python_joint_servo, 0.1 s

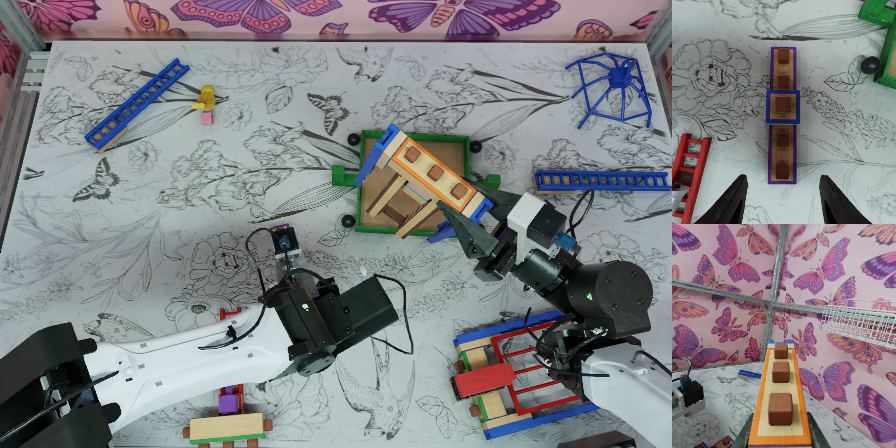R joints 12 72 17 72 -40 0, 293 -131 278, 58 78 24, 76 -62 18, 31. L joints -62 100 62 -43 -33 -75, 235 55 75, 53 14 -84, 27 -96 1, 54. Camera 3 2 866, 40 0 -92, 0 -100 0
right.servo_j([0.206, 1.253, 0.301, 1.261, -0.700, 0.007])
right.gripper.move(0.031)
left.servo_j([-1.079, 1.738, 1.074, -0.748, -0.568, -1.306])
left.gripper.move(0.054)

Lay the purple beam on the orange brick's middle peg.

right.servo_j([0.206, 1.253, 0.301, 1.261, -0.699, 0.007])
right.gripper.move(0.000)
left.servo_j([-1.053, 1.784, 0.992, -0.536, -0.765, -1.227])
left.gripper.move(0.055)
